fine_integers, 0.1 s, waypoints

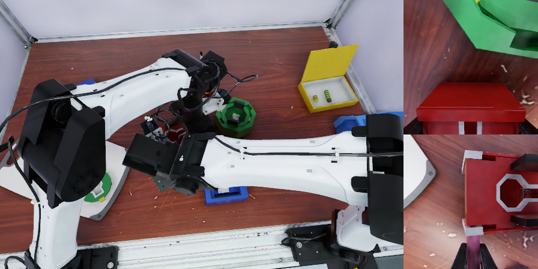R 207 70 65, 40 20 -89, 47 -88 1, 13. L 317 6 37, 4 -1 -100, -88 -47 -3, 84. Camera 10 11 617, 44 -5 -90, -9 -100 0
20736,7025,6549,-28703,-7282,-6911,1326,31715,557,3739,-26877,16045,-626,8376

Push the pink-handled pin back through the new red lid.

20500,7447,4282,-28790,-7763,-6051,546,30387,388,3340,-27401,15219,-43,7370
